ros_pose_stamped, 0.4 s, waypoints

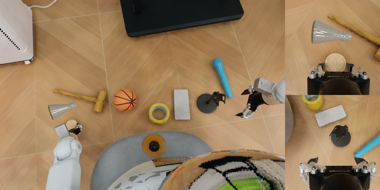R 330 -410 213, 12 23 -97, 88 -47 0, 102. L 368 386 38, 52 16 -84, 30 -95 0, 61. Camera 75 57 1244, 33 -4 -94, -12 -99 0
right_pose: {position: {x: 0.3301, y: -0.4104, z: 0.2130}, orientation: {x: -0.851, y: -0.509, z: -0.112, w: 0.067}}
right_gripper: {position: 0.1018}
left_pose: {position: {x: 0.3675, y: 0.3856, z: 0.0377}, orientation: {x: -0.947, y: -0.144, z: -0.282, w: 0.043}}
left_gripper: {position: 0.0610}

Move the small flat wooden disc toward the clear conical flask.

right_pose: {position: {x: 0.3301, y: -0.4104, z: 0.2130}, orientation: {x: -0.850, y: -0.510, z: -0.113, w: 0.068}}
left_pose: {position: {x: 0.3657, y: 0.3852, z: 0.0133}, orientation: {x: -0.948, y: -0.143, z: -0.281, w: 0.042}}
left_gripper: {position: 0.0201}
